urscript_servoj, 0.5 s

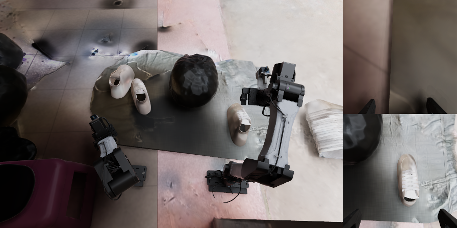R joints -13 76 97 -82 -6 -11, 276 -296 347, 50 0 -87, -2 -100 -1, 95. L joints 37 59 13 -5 0 -1, 198 403 55, 49 39 -78, 62 -78 0, 63. Camera -180 33 978, 49 1 -87, 7 -100 2
servoj([-0.2322, 1.3221, 1.6856, -1.4321, -0.1111, -0.1918]) # right
rq_move(0) # right
servoj([0.6517, 1.0317, 0.2284, -0.0923, -0.0074, -0.0214]) # left
rq_move(85) # left

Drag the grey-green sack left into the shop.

servoj([0.6703, 1.1561, 0.1711, 0.1236, 0.0120, 0.0080]) # left
rq_move(87) # left
